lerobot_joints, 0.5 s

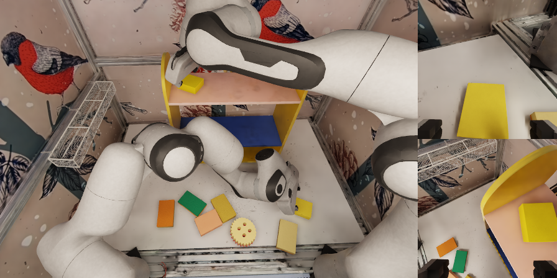R joints -28 15 31 -77 -3 109 35, 465 137 543, 17 30 -94, 87 -50 0, 77. L joints 24 49 -39 -108 -23 171 126, 261 -282 92, -23 -58 -78, -93 37 0, 78. Camera -88 73 894, 64 0 -77, -1 -100 -1
{"right_j1.pos": -28.2, "right_j2.pos": 14.5, "right_j3.pos": 30.5, "right_j4.pos": -76.8, "right_j5.pos": -3.5, "right_j6.pos": 109.0, "right_j7.pos": 34.7, "right_grip.pos": 98, "left_j1.pos": 24.0, "left_j2.pos": 49.4, "left_j3.pos": -39.2, "left_j4.pos": -107.7, "left_j5.pos": -22.6, "left_j6.pos": 170.9, "left_j7.pos": 125.5, "left_grip.pos": 100}

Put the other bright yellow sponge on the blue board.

{"right_j1.pos": -28.2, "right_j2.pos": 14.5, "right_j3.pos": 30.5, "right_j4.pos": -76.8, "right_j5.pos": -3.5, "right_j6.pos": 109.0, "right_j7.pos": 34.7, "right_grip.pos": 100, "left_j1.pos": 26.0, "left_j2.pos": 53.3, "left_j3.pos": -41.2, "left_j4.pos": -105.7, "left_j5.pos": -21.5, "left_j6.pos": 170.4, "left_j7.pos": 129.2, "left_grip.pos": 100}
